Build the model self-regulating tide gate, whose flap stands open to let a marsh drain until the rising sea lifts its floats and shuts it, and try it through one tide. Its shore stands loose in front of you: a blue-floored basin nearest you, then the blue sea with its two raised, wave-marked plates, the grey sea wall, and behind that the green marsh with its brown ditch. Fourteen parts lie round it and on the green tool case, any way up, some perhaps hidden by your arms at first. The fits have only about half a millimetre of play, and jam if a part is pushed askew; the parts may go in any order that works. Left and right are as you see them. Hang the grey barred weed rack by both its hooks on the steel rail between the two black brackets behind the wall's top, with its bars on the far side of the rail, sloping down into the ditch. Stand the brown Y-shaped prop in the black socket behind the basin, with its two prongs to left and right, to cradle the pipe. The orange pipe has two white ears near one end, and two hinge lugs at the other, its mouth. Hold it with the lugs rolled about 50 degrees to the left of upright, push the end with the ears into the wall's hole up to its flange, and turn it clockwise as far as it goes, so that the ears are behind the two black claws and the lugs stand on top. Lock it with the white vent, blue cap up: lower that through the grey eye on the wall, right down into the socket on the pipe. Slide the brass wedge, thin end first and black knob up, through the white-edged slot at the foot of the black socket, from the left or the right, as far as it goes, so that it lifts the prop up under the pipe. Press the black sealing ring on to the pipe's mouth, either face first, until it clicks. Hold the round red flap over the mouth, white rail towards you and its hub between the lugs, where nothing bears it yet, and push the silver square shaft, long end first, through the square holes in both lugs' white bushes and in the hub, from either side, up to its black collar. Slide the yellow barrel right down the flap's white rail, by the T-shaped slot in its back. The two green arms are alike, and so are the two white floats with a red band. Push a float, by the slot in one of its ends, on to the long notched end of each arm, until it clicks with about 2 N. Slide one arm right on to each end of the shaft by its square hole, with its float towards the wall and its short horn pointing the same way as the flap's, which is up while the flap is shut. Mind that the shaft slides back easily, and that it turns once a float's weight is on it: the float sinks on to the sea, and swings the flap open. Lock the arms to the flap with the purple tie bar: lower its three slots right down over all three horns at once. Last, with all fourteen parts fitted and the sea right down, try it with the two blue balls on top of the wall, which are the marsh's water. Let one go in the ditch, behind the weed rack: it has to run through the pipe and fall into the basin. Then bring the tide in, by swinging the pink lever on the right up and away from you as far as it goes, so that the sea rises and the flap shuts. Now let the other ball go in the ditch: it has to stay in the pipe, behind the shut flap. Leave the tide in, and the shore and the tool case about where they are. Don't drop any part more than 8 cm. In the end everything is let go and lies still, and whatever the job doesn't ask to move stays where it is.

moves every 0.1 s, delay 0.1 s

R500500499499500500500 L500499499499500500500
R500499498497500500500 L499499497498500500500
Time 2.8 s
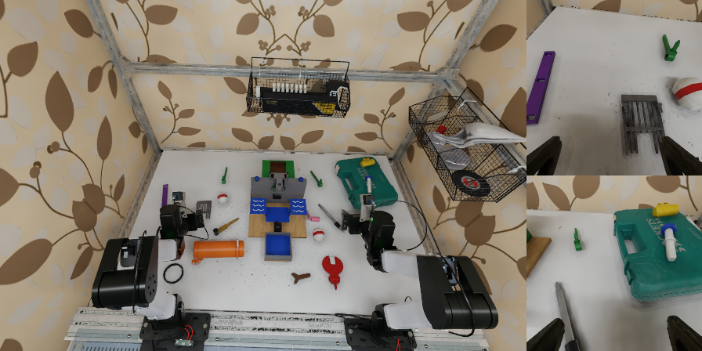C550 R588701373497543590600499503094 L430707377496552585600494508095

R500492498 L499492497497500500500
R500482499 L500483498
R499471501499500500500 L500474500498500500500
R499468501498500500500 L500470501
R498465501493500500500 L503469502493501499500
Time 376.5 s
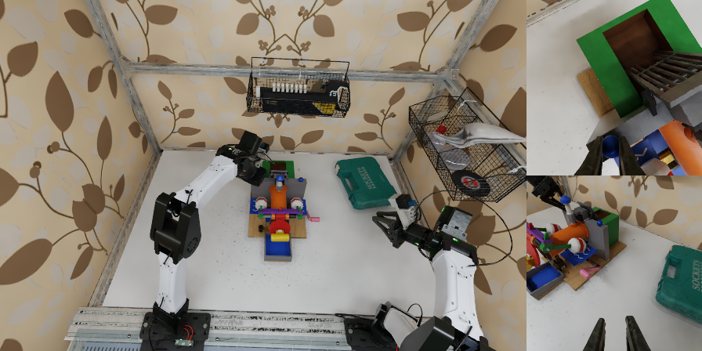C550 R588667348443541571578501562020 L496681397526586544586500449017

L499500500500500501484
L499500500500500501484
L499500500
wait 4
L497498499
L495496499498499501490
L497490499498502500490
L498483500498504499490
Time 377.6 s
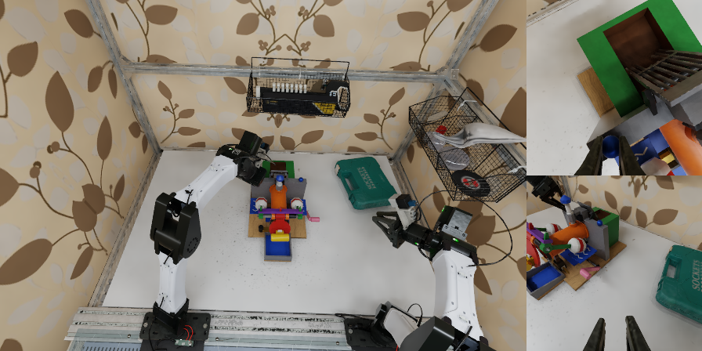C550 R588667348443541571578501562020 L496681397525587543586501449017

L502479507500509496490
L505477513502514493490
L509481519503518489490
L511486522503520486490
L515488522505521483490
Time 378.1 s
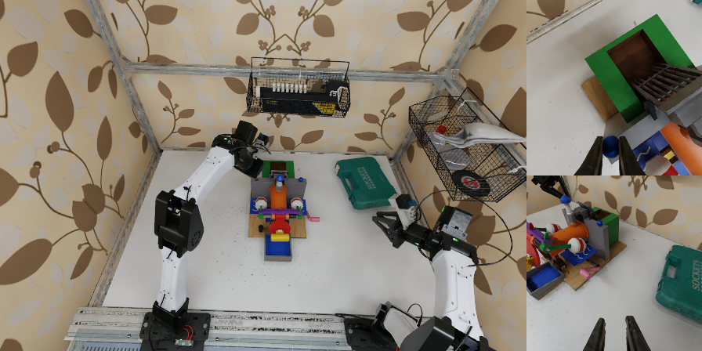C550 R588667348443541571578501562020 L495675402532585541581497442017

L517488521506521482490
L521485520508521480490
L524479522510520479490
L526477521512520478490
L526476520513520477490
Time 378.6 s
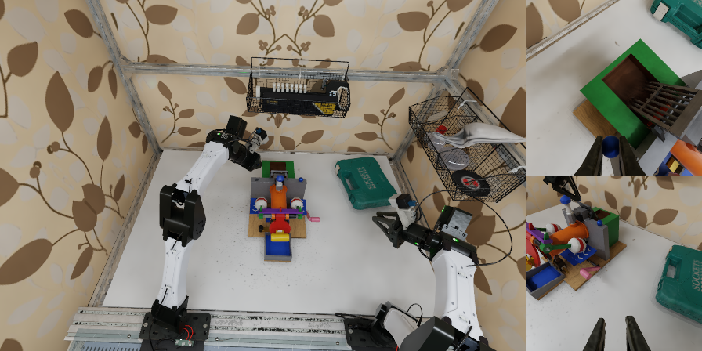C550 R588667348443541571578501562020 L498676410554577535568485428017

L526477518513520476490
L526478517514520476490
L526482515513519478490
L526485513513517480490
L527490509511515484490
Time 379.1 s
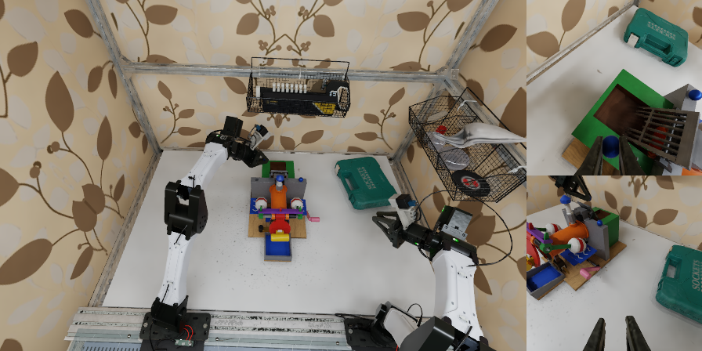C550 R588667348443541571578501562020 L505677417575560529551476417017

L527495505510513487490
L525498504509511490490
L522500503508508492490
L520502501507507493490
L519504500505506494490
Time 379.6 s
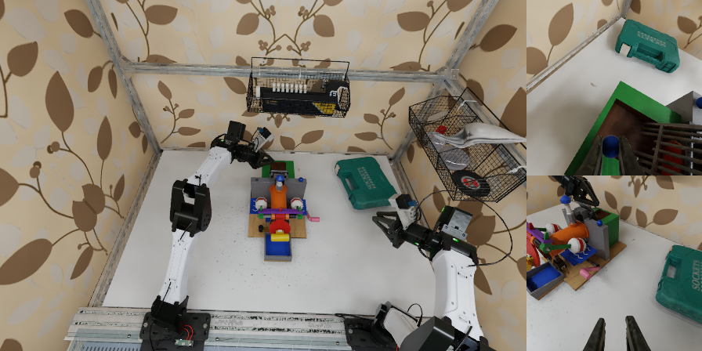C550 R588667348443541571578501562020 L511681420582552526542476413017

L516504500504505495490
L513503499503505495490
L510499498502504496490
L508496498502504496490
L507494498502504496490
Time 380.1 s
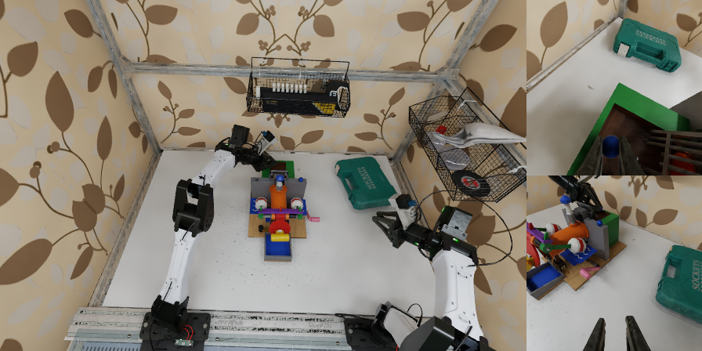C550 R588667348443541571578501562020 L514684420583550525540478411017

L507494498502504496490
L507493498502504496490
L507492498502504496490
L506492498502503496490
L505492499502503497490
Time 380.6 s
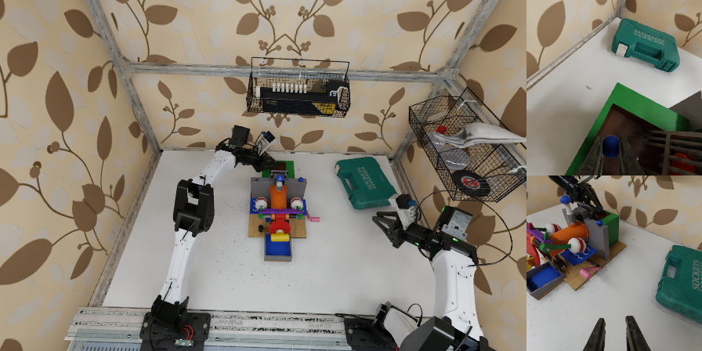C550 R588667348443541571578501562020 L515685420584549524539477411017

L503493500502502497490
L501496500
L500498500
hold
hold
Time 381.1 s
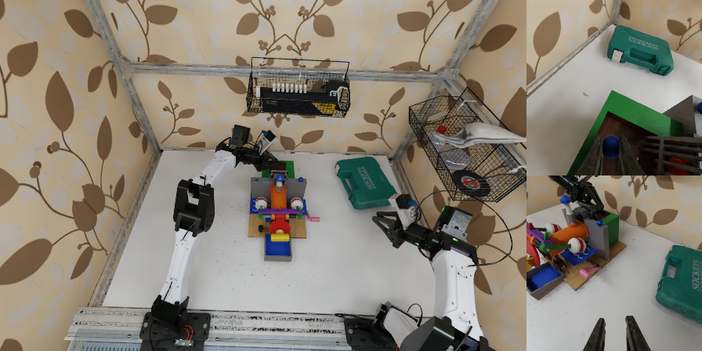C550 R588667348443541571578501562020 L516683420586546523536478409017

L499501500
L498502500
L498502500
L499502499
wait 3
L499498501
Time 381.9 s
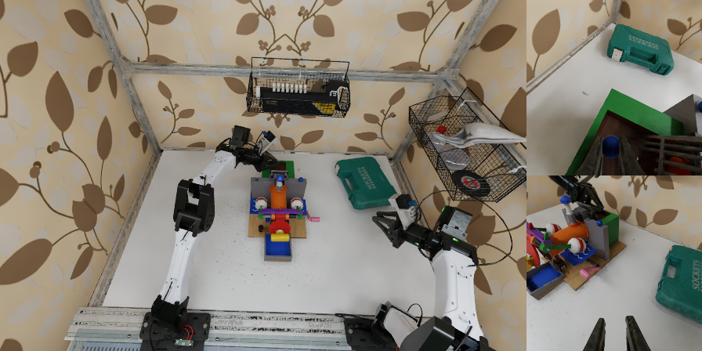C550 R588667348443541571578501562020 L516683419586546522536477410017

hold
R491500493499497500500 L499498500500500501514
R481500485498495501500
R466500475496487500500 L500498500500500501512
R454501468495480498500 L500497501
R455507475493474497515 L498497502
R462509485493471496515 L495499502
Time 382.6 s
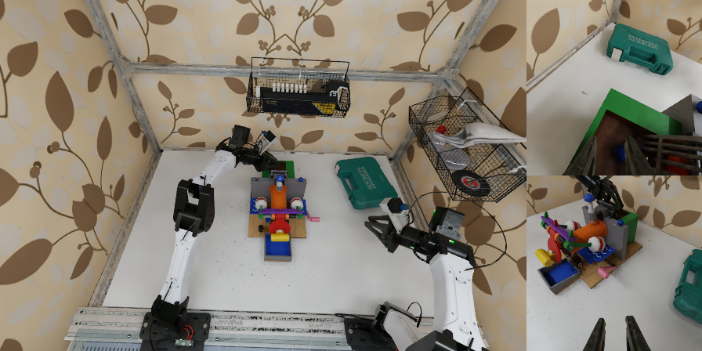C550 R579667343434543562569502572024 L516683419586547522536476410029

R474516503494472496519 L492496499500499501500
R481524514493473497512 L491492497499500501500
R486533524495474497507 L486481495
R489535530499474498500 L480470494
R487541534503474498500 L472457490503500500500
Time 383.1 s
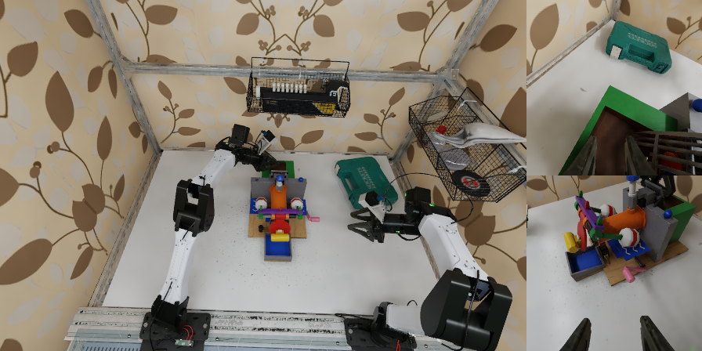C550 R571676350419550531541509591046 L514682418585549521537474411029

R483548535505474499500 L466447484504500500500
R474545527507474499500 L458439471506500500500
R469539523509476500500 L452440460507500500500
R471523513509481500500 L449454447505500501500
R476512505507487500500 L448464443505500501500
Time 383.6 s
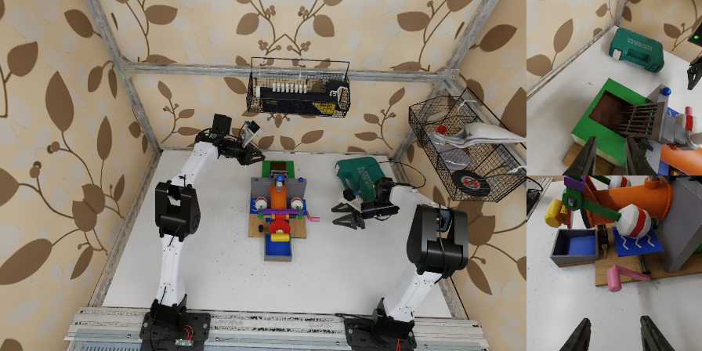C550 R563695364414550506511505599046 L499666412583549526541477412029

R486504499504492500500 L451478438505499501500
R493501498501496500500 L453486435506499500500
R496501498 L456492433507499500500
R497502497 L458493434510499499500
R497503496497498500500 L460498435513498499500
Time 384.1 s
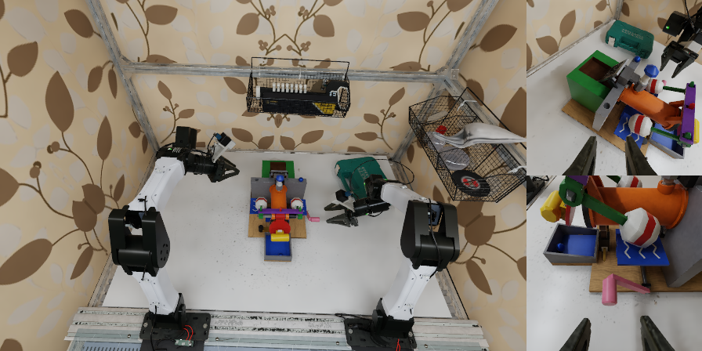C550 R559696366414550503503499600046 L477660387580551532547479414029

R497503496497498500500 L461504435514497500500
R497503496497498500500 L459509439515493500500
R497502495497499500500 L457512443516490501500
R498500496 L453513454515485501500
R499500497 L451512463514482502500
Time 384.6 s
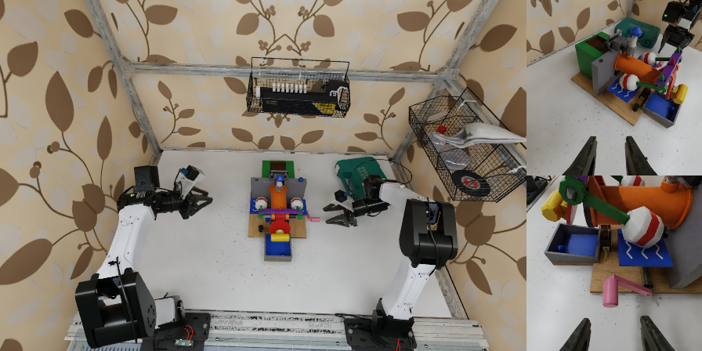C550 R558697366414550501501500600046 L456664361573546550560490421029

R500500498 L460508477511484502500
L470505486508488501500
L486502494505496500500
L496501496503500500500
L502501497503502500500
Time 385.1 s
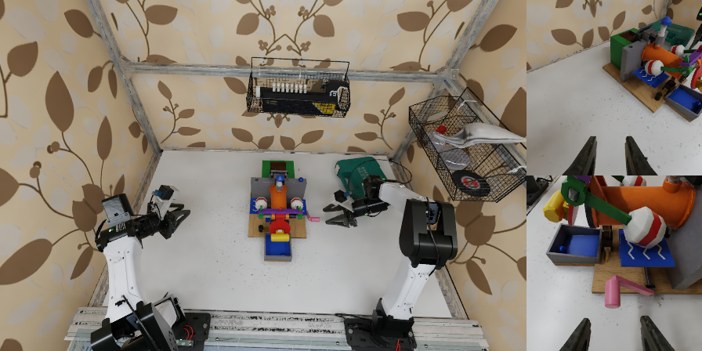C550 R558697366414550501501500600046 L441666354559542569576499435029

L503501497
L503501497
L503502497
L503501497
L502500498
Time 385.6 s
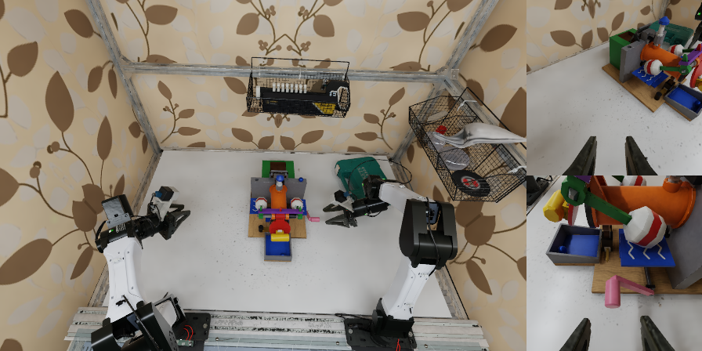C550 R558697366414550501501500600046 L442667353560541568575500434029

hold
hold
hold
hold
hold
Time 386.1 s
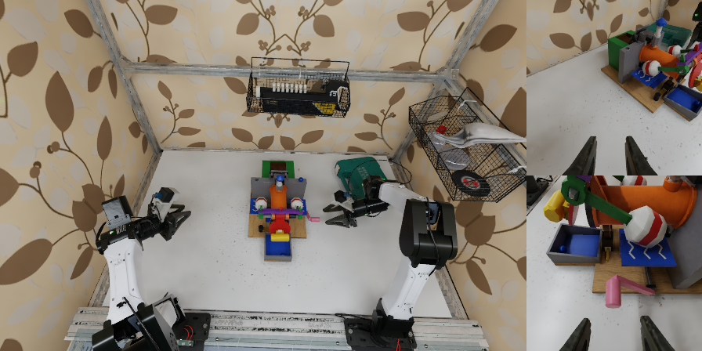C550 R558697365414550500501501600046 L442667353561540569575501434029

hold
R499500501
R497501502501501500500
R493504502
R489505502
R487504503503501500500
R487503504504501500500
R488502505504501500500
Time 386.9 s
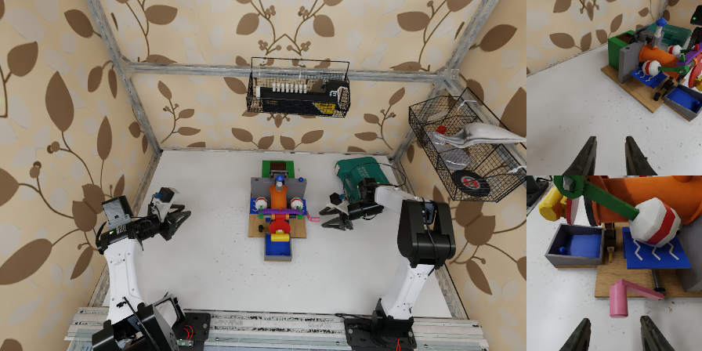C550 R555701364414550499501504600046 L442667353561540569575501434029

R488501507505501500500
R489501507504501501500
R490500506504501501500
R492499505504501501500
R494498505504500501500
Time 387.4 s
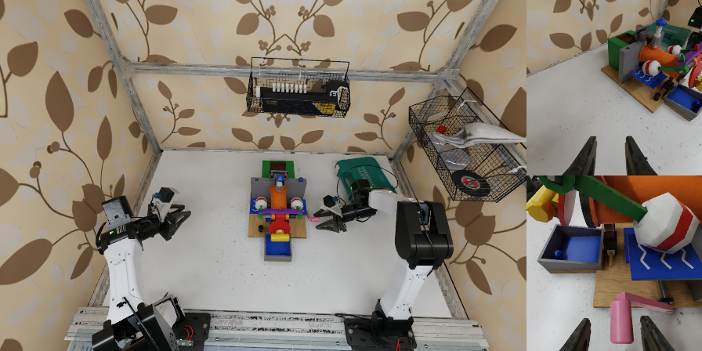C550 R550703364414551499502504600046 L442667353561540569575501434029

R496496505504500501500
R498494506504500500500
R499494505504500500500
R499494505504500500500
R499494505504500501500
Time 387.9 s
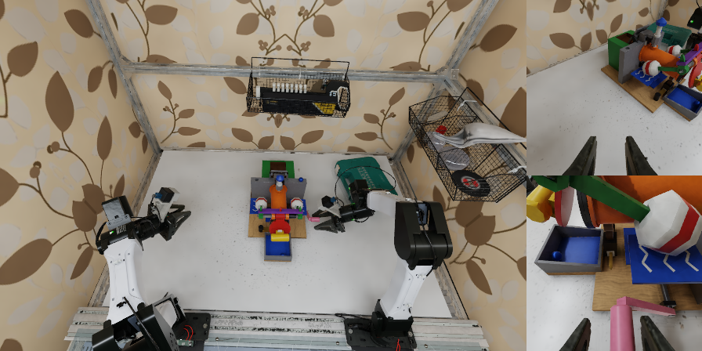C550 R549704364414551500502504600046 L442667353561540569575501434029

R500495504504500501500
R500496503
R500497502
R500498501
hold
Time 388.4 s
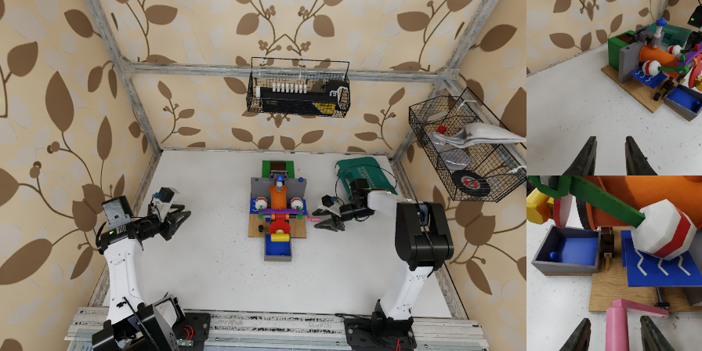C550 R549703365414550501502501600046 L442667353561540569575501434029

hold
R500499500500500500460
R500499500500500500460
R500499500500500500475
R500499500499500500484
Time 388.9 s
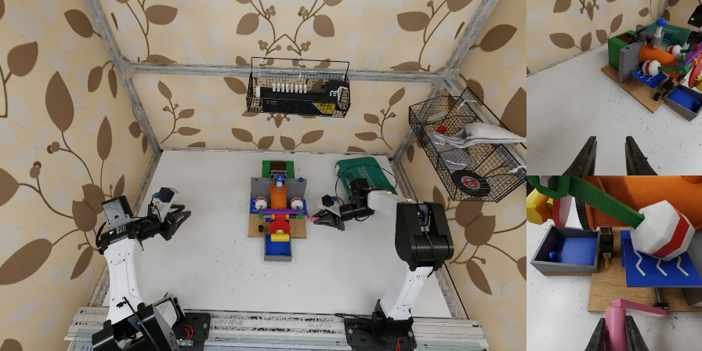C550 R549703365414550502502500600018 L442667353561540569575501434029

R500500500500500500484
R500500500500500500484
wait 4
R500498500
R500497501499500500490
R500494504
R500490508
R500487513
R501487514497500500490
R501490515494500501490
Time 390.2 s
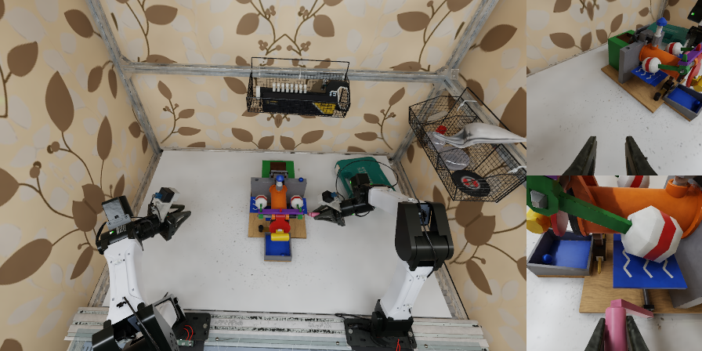C550 R549699369414551503502497600018 L442667353561540569575501434029

R501491517494500501490
R501491521495500501490
R500493524497500501490
R500495526
R500498528
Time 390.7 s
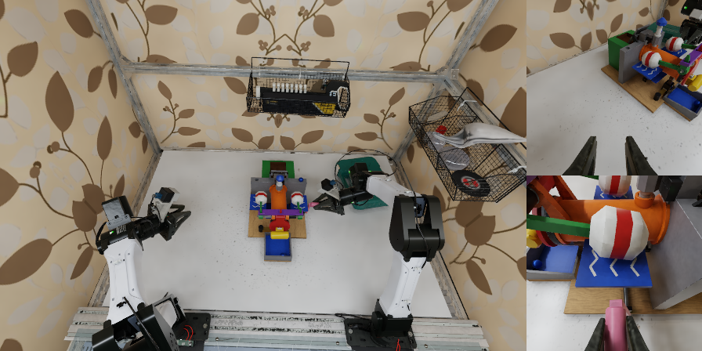C550 R549696377414552501502501600018 L442667353561540569575501434029

R501501530
R501504531
R501508530
R500511529
R500513526
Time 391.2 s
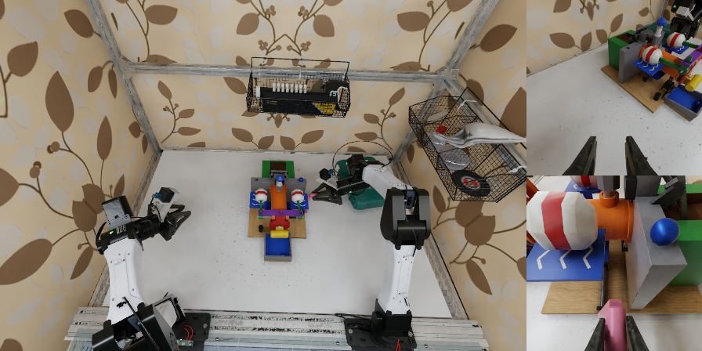C550 R550696388414552500502503600018 L442667353561540569575501434029

R500514524502500502490
R500514520
R500513518
R500512514
R501510512
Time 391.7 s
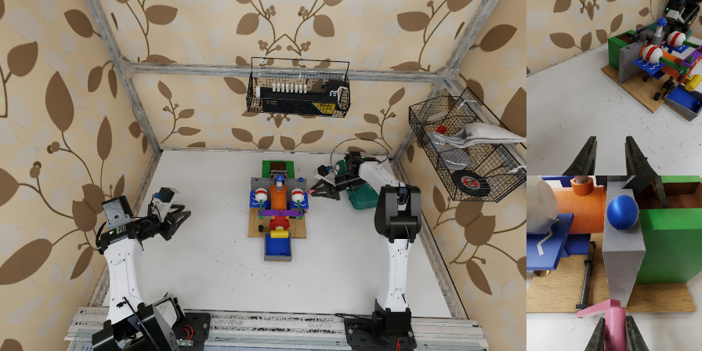C550 R550700394414552500502503600018 L442667353561540569575501434029

R501508509
R501507508
R500507508
R500507508
R500507508
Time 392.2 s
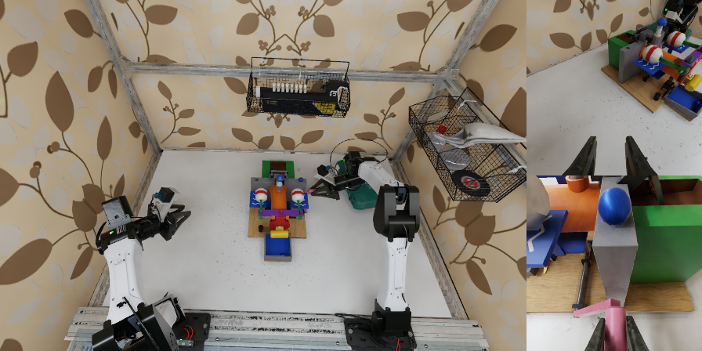C550 R550701395414552500502503600018 L442667353561540569575501434029

R500506506
R499504503
R499502501
R499501501
R499501501
R499501501
hold
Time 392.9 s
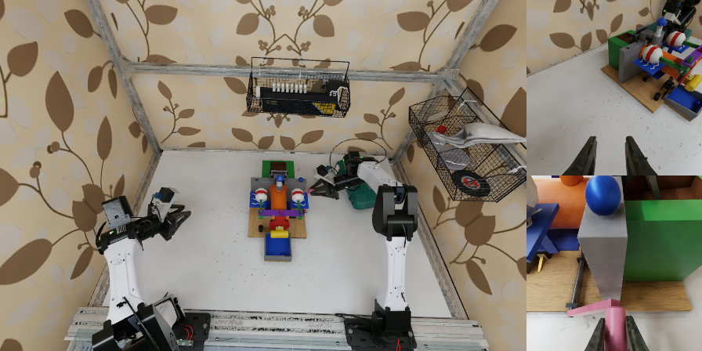C550 R550702396414551501502502600018 L442667353561540569575501434029

R499501501
hold
hold
hold
R500502501
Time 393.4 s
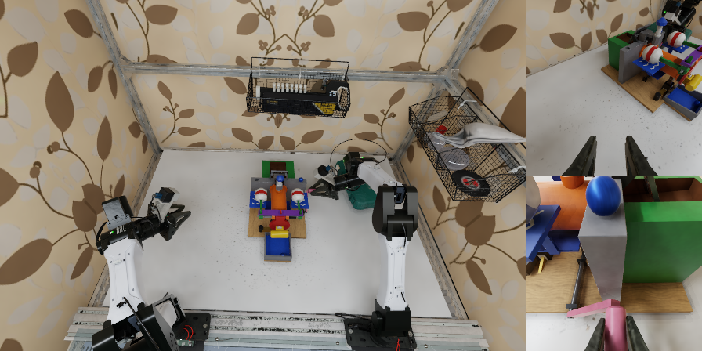C550 R550702396413550500502503600018 L442667353561540569575501434029

hold
R500501501501500499514
R499501500
R499501500501500499519
R500501494496500498508
R502501492495500498507
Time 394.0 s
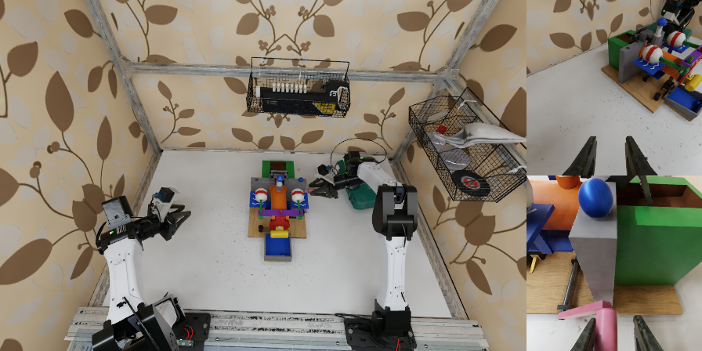C550 R549702399413548503502497600036 L442667353561540569575501434029

R503501490493500498500
R507500489492500498500
R509498487492500497500
R513495487491500497500
R518492486491501497500
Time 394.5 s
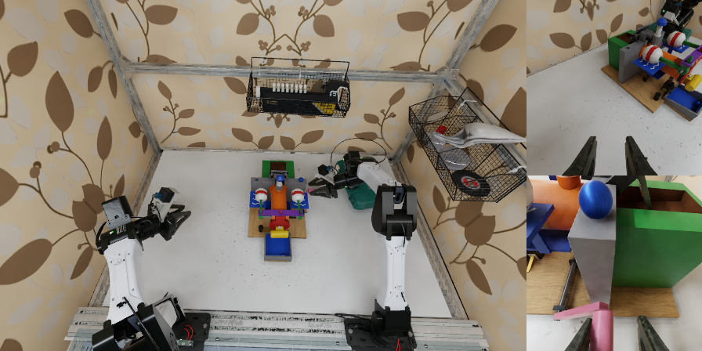C550 R549701399412547503501494600040 L442667353561540569575501434029

R522490487490501497500
R523490487490501497500
R522489486489501495500
R521488486488502493500
R515483486486505488500
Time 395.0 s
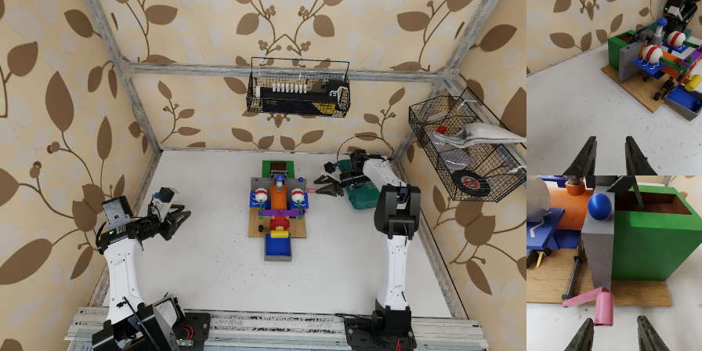C550 R555697399412547503501495600041 L442667353561540569575501434029

R508481483481506482500
R498476479479509476500
R490466477480512472500
R485463473482514471500
R486458474485516472500
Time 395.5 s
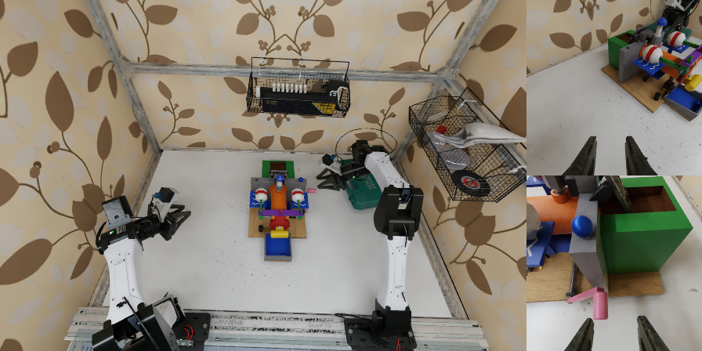C550 R554691400420560504509504600041 L442667353561540569575501434029

R493460478488520473500
R499466481489523475500
R501470482491526476500
R501469485494528477500
R498469486498527480500
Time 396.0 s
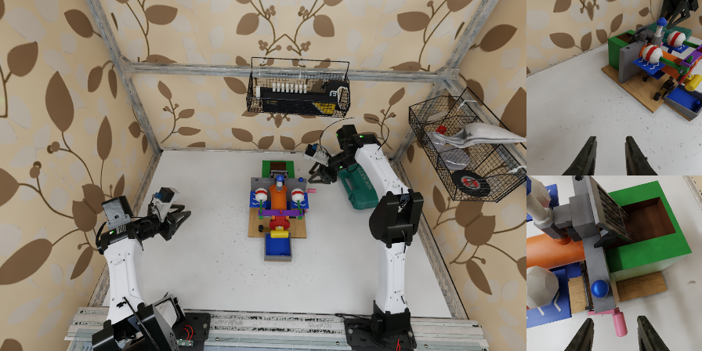C550 R545680397437577511527508596041 L442667353561540569575501434029

R496470488501526483500
R500478488501521486500
R504487488500516489500
R511493490499512490500
R515495491498510492500
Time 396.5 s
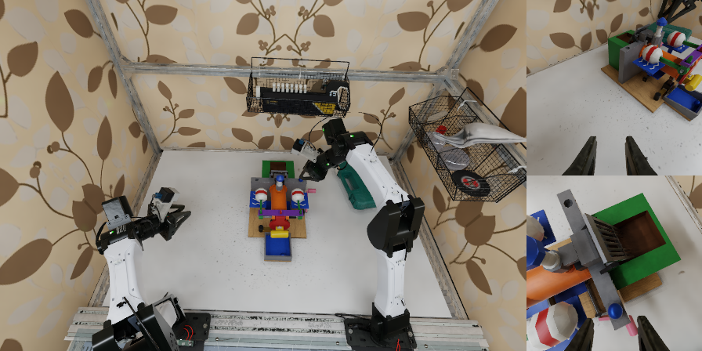C550 R538673395449583523545503589041 L442667353561540569575501434029

R515491491499508493500
R513491489499506493500
R513491489499505493500
R513491488499505493500
R512492488499504494500
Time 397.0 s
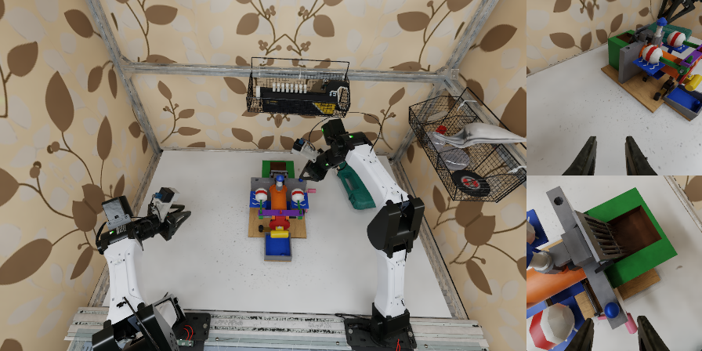C550 R539673395452584525549502587041 L442667353561540569575501434029

R509494490499503495500
R505499493499502496500
R502504497
R501505499
R500503501
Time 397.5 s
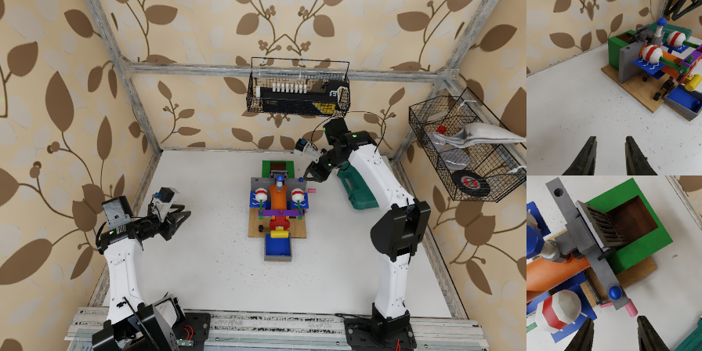C550 R542670392458587526552500585041 L442667353561540569575501434029

R500502502
R499502502
R499501502
R499501502
R499501502
R499501502
R499501502
R499501502
R499501502
R497504505501500501500
R495507508
R492515509
R489523509
R487526507
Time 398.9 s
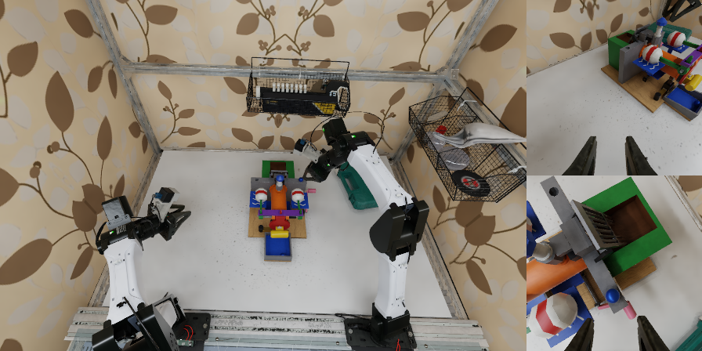C550 R541672393458587527552499585041 L442667353561540569575501434029

R487527505
R490521505
R493516504500500500500
R496509504
R497507503
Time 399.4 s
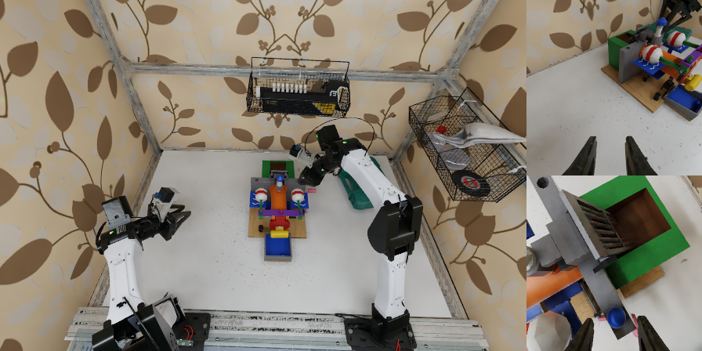C550 R538679394457587526552500586041 L442667353561540569575501434029

R497506501
R497506501
R497506501
R498506501
R498506500
R500505500
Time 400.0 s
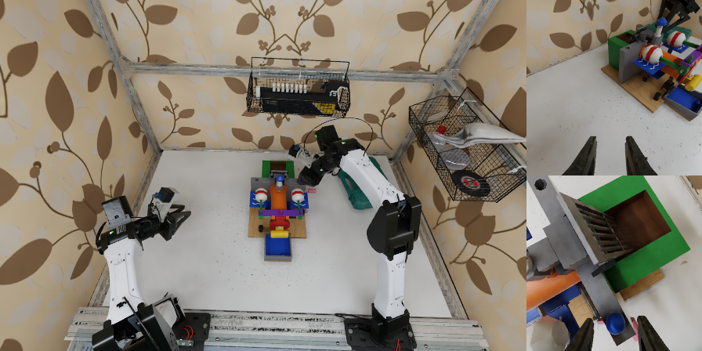C550 R537680395457586526552500586041 L442667353561540569575501434029

R500503500
hold
hold
hold
hold
R500500500500500500460
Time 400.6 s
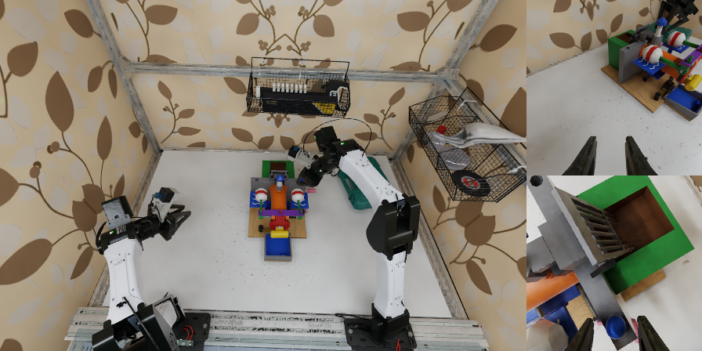C550 R537681395457587525552500586041 L442667353561540569575501434029

R500500500500500500460
R500500500500500500483
R500500500500500500485
R500500500500500500485
R500500500500500500485
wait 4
R502498499
R503496498499500500490
R501488499499501502490
R498480500499501503490
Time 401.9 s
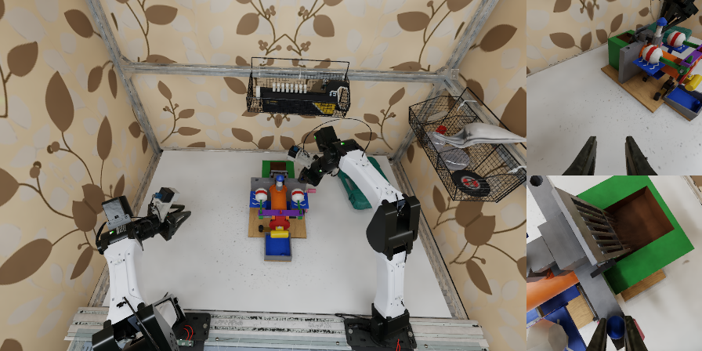C550 R537681395457587525552500586017 L442667353561540569575501434029

R493472507500501509490
R488468513501500514490
R486475516500500517490
R485482517499499518490
R488488517499500518490
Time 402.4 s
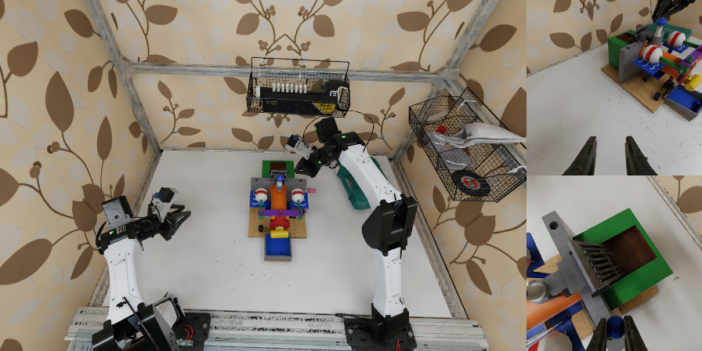C550 R532673400448581528552503586017 L442667353561540569575501434029

R489488519500500519490
R488485521502499520490
R487483523503498521490
R486484526505497522490
R485484527505496523490
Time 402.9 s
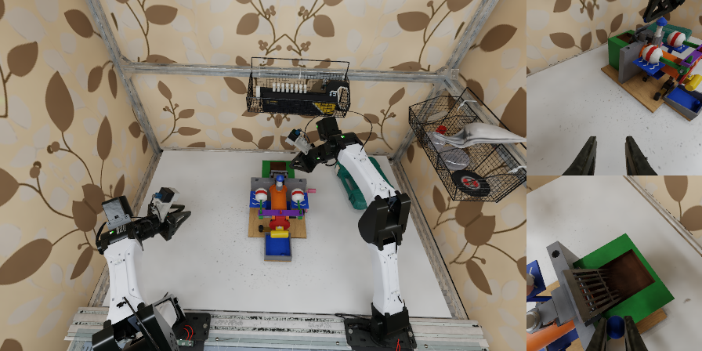C550 R528673406434570527550514585017 L442667353561540569575501434029

R485488527506495523490
R486492526506494522490
R485498521505494518490
R485504516504494515490
R486507512503495510490
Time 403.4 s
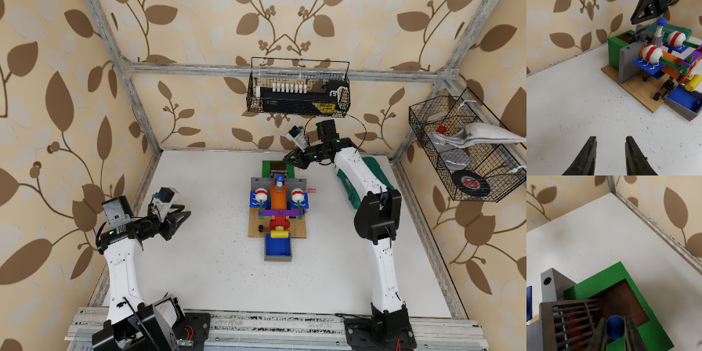C550 R522677415420554526543522587017 L442667353561540569575501434029

R487508508503496507490
R489507506503498505490
R489506504503498505490
R489504501502498504490
R490503500502498503490
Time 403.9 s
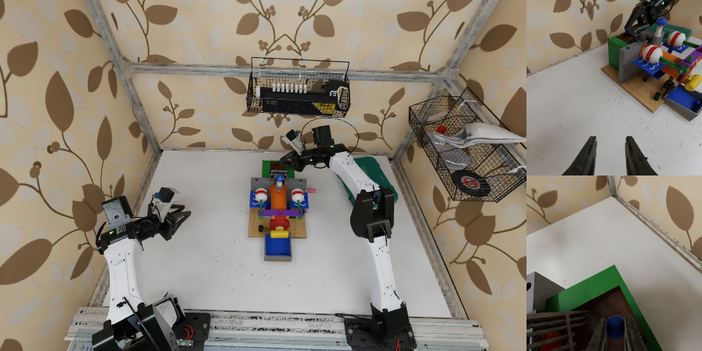C550 R519683418417550525541523588017 L442667353561540569575501434029

R494500500501498503490
R497499500501498503490
R498498501501498502490
R499498500501498502490
R499498500
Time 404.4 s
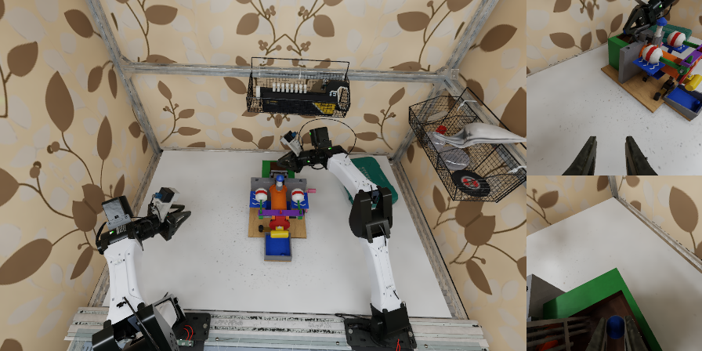C550 R517684418417549525540523588017 L442667353561540569575501434029

R499495500501498502490
R499495500501498502490
R499495501
R500496501
R501497501
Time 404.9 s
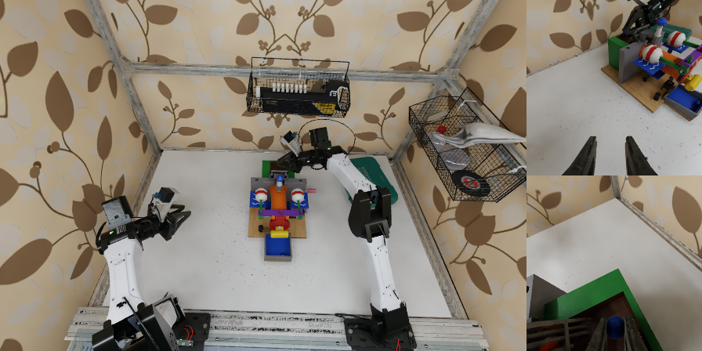C550 R517684418415548524539524589017 L442667353561540569575501434029

R502499500
hold
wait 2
R500500499500500500514
hold
hold
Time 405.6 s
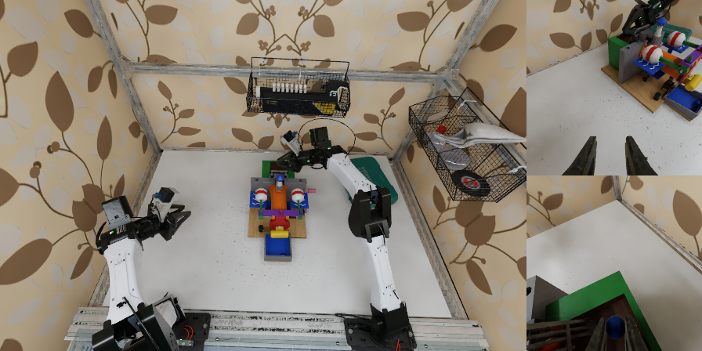C550 R517684418415547524538524589023 L442667353561540569575501434029

R501500500500501500490
R500500500500501500490
R500500500500500500494
R500496501
R501495501
